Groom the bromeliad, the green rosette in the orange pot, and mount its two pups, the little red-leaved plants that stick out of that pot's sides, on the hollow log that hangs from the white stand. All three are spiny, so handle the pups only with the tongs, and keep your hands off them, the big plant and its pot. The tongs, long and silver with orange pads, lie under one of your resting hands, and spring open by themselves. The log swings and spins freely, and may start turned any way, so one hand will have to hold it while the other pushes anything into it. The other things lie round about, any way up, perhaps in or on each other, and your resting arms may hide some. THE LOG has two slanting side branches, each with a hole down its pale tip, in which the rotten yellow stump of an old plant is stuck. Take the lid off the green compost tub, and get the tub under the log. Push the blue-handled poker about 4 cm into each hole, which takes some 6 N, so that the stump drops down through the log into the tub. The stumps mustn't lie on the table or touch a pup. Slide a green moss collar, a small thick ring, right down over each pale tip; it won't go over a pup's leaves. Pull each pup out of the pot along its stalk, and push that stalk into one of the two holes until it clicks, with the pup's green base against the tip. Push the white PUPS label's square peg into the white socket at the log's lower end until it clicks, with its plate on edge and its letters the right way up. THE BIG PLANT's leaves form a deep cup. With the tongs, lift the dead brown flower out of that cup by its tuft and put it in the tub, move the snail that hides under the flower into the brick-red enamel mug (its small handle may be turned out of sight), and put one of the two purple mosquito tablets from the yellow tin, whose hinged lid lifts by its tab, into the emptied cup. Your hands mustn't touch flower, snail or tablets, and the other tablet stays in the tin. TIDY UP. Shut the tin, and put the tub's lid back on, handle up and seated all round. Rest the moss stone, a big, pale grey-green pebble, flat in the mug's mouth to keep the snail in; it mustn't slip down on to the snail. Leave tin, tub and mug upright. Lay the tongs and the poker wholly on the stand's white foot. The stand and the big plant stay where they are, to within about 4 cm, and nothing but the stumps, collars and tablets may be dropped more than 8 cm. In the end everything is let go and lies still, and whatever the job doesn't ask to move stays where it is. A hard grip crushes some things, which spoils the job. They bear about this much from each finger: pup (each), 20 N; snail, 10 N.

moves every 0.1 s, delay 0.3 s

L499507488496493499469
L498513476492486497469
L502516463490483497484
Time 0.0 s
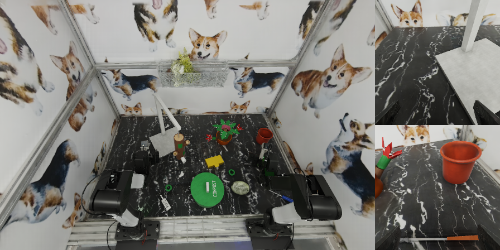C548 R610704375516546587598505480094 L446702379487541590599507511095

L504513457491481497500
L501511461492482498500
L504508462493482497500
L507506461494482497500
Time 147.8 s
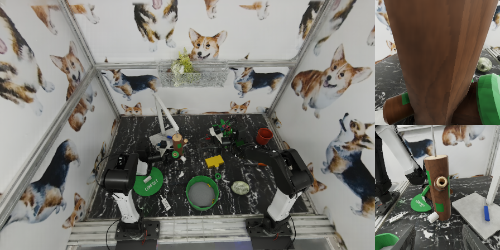C548 R523669366401512497498510599058 L495687366596507526526500404051

R534537478494513478500
R535536478494514478500
R535536479494514478500
R535536478494514478500
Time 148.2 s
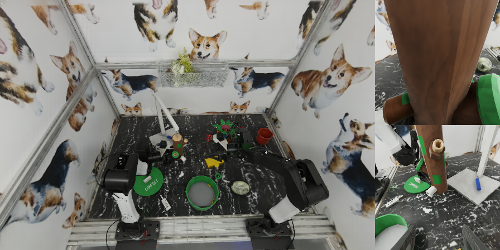C548 R532678362406532510515512598058 L495687366596507526526500404051

R534535478494514479500
R533535478494515479500
R532533478495515480500
R528531479495514481500
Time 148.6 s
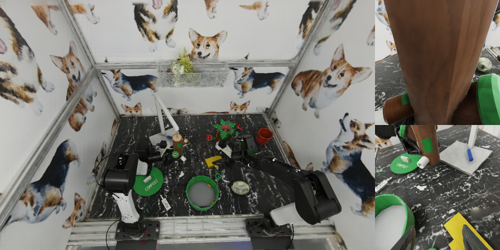C548 R541688357417552522532512594058 L495687366596507526526500404051

R522528479495512483500
R515521483495509487500
R510519484496508489500
R506516485497508491500
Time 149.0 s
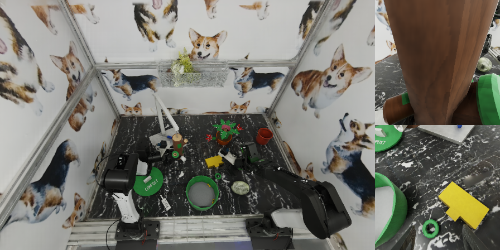C548 R550698352434568531548507588058 L495687366596507526526500404051

R504515484497507492500
R504509489498505495500
R503507491498504497500
R502507490498502498500
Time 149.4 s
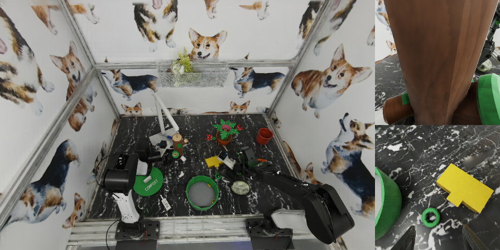C548 R553704349445577534555503583058 L495687366596507526526500404051

R499508487497501498500
R498508487497501497500
R498508487497501497500
R499508488497501498500
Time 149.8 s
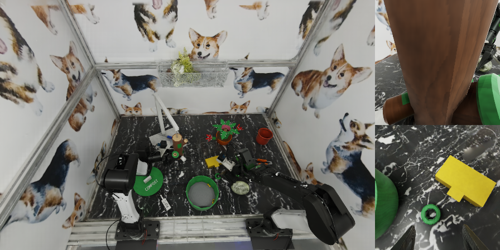C548 R553706348451580535559501581058 L495687366596507526526500404051

R501507490497500499500
R502507491497500499500
R502506491
R501506491497499500500
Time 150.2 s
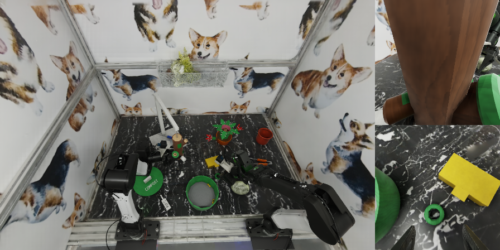C548 R552707347453581536560499580058 L495687366596507526526500404051

R501506490497499500500
R500504491497499500500
R499502494
R499499497
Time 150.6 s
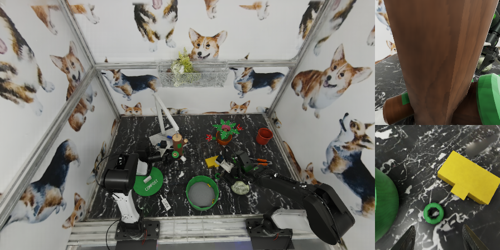C548 R552707346454581536560499580058 L495687366596507526526500404051

R499498499
R499498499
R499498500
R500498500
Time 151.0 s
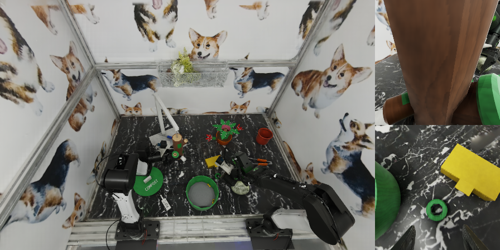C548 R553709345455583534560500580058 L495687366596507526526500404051

hold
hold
hold
hold
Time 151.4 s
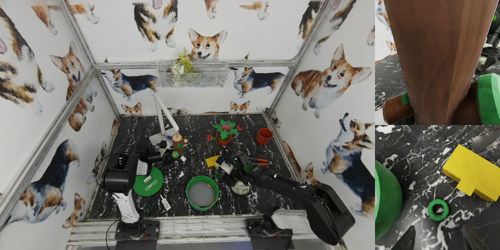C548 R552708344454582533560501580058 L495687366596507526526500404051

hold
R495506507502501501500
R490511512504501502500
R489511513504501503500
R490513511503501502500
R491511510503501501500
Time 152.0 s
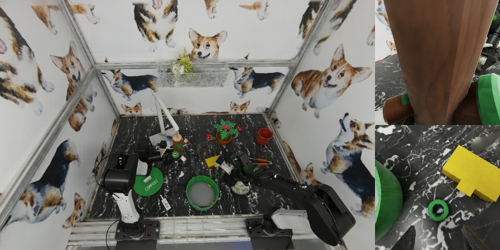C548 R552709345454582534560501580058 L495687366596507526526500404051

R492512509
R494511507
R496509507502501499500
R495508507
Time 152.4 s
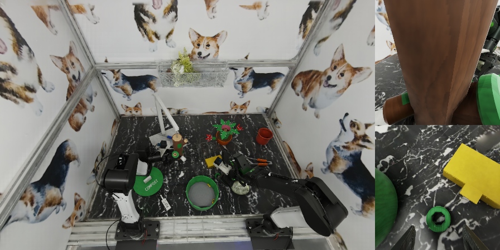C548 R550713346453581534560502580058 L495687366596507526526500404051

R495509507
R496510506501501499500
R497510506
R497507506
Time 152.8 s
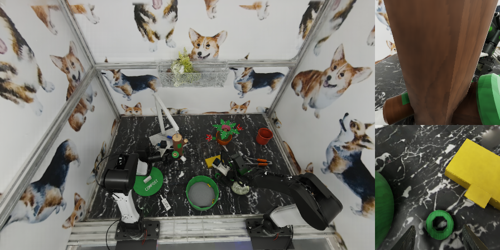C548 R549716346453582533560502580058 L495687366596507526526500404051

R498505505
R498503504
R499503504
R499503504
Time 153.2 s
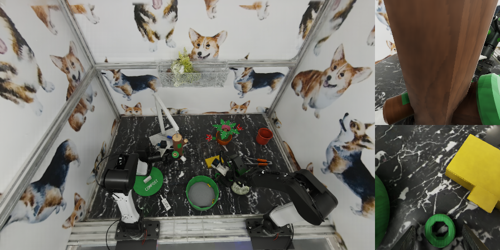C548 R548718347453582533560502580058 L495687366596507526526500404051

R499503503
R499503503
R499501502
hold
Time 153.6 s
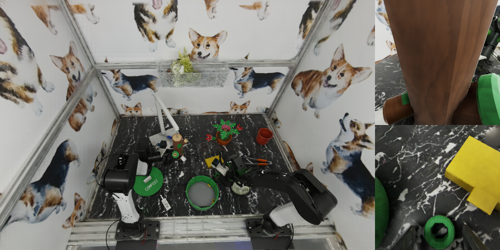C548 R548719347453582533560502580058 L495687366596507526526500404051

hold
hold
hold
R501501499499499500494
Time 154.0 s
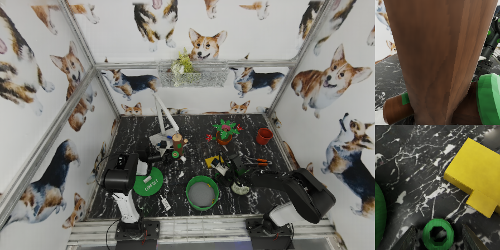C548 R548719348453581535560501580058 L495687366596507526526500404051

R501501499499499500494
R501501500499499499488
R501501500500500499488
R501501500499500499488
R502501499499500499488
R501501499499500499488
